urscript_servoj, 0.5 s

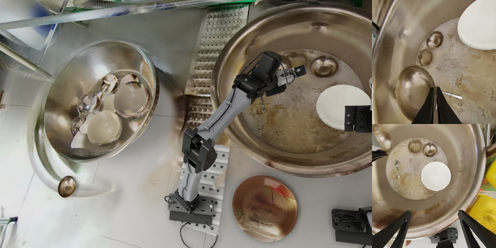R joints 16 77 99 -83 9 14, 279 -254 309, 47 -1 -88, -1 -100 0, 92. L joints -36 127 123 -44 4 42, 473 -42 189, 49 -43 -76, -87 -27 -41, 7. Camera 0 8 1059, 30 31 -90, 10 -95 -30
servoj([0.2766, 1.3520, 1.7221, -1.4554, 0.1495, 0.2524]) # right
rq_move(0) # right
servoj([-0.6234, 2.2220, 2.1424, -0.7705, 0.0673, 0.7415]) # left
rq_move(236) # left

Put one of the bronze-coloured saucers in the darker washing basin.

servoj([-0.6857, 2.3307, 1.9971, -0.5804, 0.1078, 0.7592]) # left
rq_move(255) # left
